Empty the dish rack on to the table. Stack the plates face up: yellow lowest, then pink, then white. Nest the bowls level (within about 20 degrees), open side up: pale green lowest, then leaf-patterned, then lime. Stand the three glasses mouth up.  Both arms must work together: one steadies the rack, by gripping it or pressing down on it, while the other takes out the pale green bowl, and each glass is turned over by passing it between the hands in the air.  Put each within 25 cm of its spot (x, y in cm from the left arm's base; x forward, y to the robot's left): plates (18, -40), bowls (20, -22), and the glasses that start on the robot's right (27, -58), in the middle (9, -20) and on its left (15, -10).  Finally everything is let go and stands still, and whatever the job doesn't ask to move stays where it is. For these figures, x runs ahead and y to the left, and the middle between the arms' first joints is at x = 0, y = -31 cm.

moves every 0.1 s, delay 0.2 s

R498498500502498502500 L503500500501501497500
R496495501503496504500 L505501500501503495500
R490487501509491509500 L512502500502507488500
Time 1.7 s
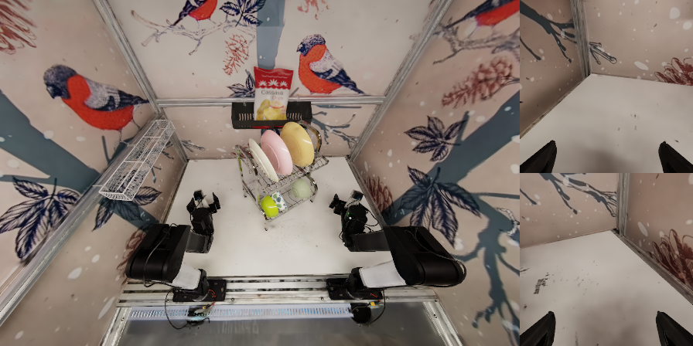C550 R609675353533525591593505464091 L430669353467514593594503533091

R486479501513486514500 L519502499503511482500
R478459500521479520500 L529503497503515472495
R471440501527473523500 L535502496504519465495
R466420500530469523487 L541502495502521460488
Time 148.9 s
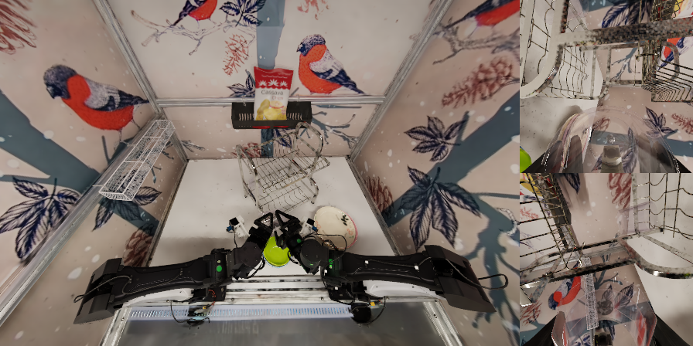C550 R516644314448511585489597480072 L509643310547522586517403516079

R499502499 L501503501
R499502499 L501503501
L501502501
hold
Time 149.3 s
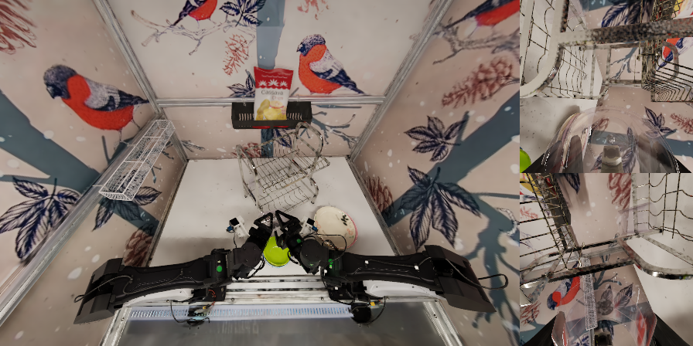C550 R516644314448512585490598481072 L509643310547521586516402515079

hold
R498501499
R498501499
R498501498
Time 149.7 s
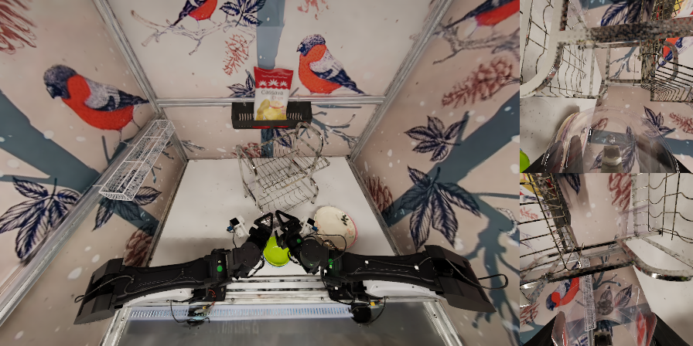C550 R516644314449512585491598481072 L509643310548521585515402515079

R498501498
R498501498
R498501498
R498501499
R498501499
R498500499500498501519
R498500499500498501519
R498500498500498501517
R505504502501503497500 L499495500499500497490
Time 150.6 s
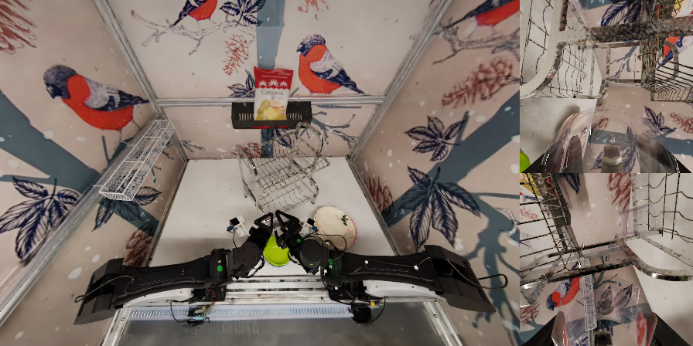C550 R514644313444510582488597479090 L509645310548522585520403514079

R507503504501505497500 L499494500499499495490
R507503504501505497500 L500494500499499495490
R513504506501505497500 L495493498499499495490
R518505507501504497500 L490492496499499496490
R534509512501504496500 L483490494500499499490
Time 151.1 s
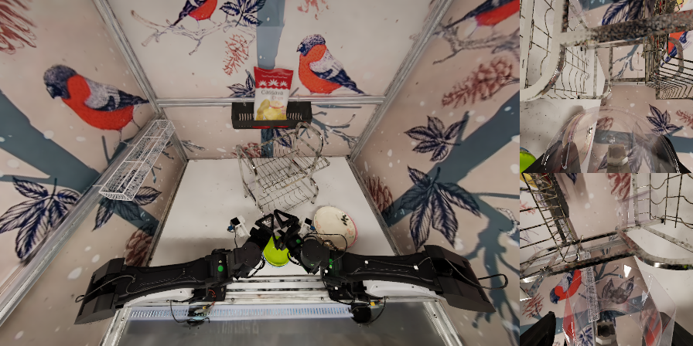C550 R514644312443510582487597479090 L509645310548522585520403514079

R547512515501503494500 L478489493501498501490
R540516524506501483500 L477488498502496510490
R524520527511496471500 L477489503503494520490
R506525526516492461500 L478488506505494529490
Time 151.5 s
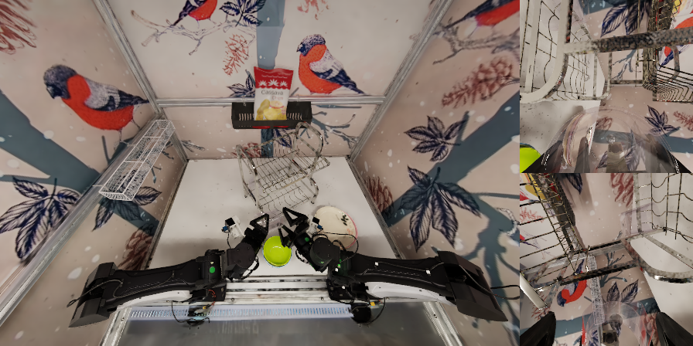C550 R526642317447506584483597483090 L503643309547524585522404515079

R498527523518489456500 L478481507506494532490
R497521518523487455500 L477482506506497536490
R499511515527486457500 L476488506505499539490
R504501511533486461495 L474494504504502541490
